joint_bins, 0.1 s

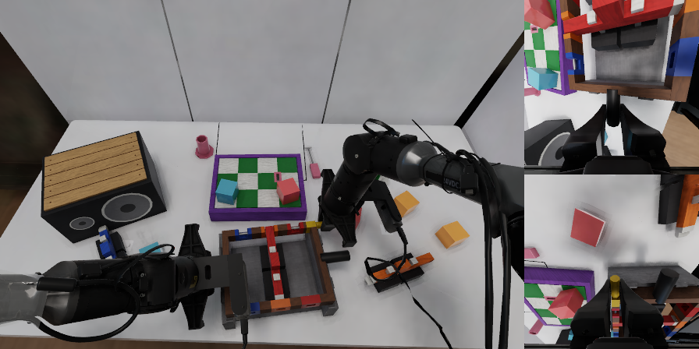R joints 24 104 -66 9 53 101, 301 -143 79, -3 15 -99, -99 -13 1, 14. L joints -60 86 -37 34 32 -2, 195 92 79, 36 -12 -92, -93 -12 -35, 21. Camera 3 -16 637, 61 1 -79, 1 -100 0

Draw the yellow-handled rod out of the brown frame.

127 127 129 128 127 126 0 128 128 128 128 128 128 0
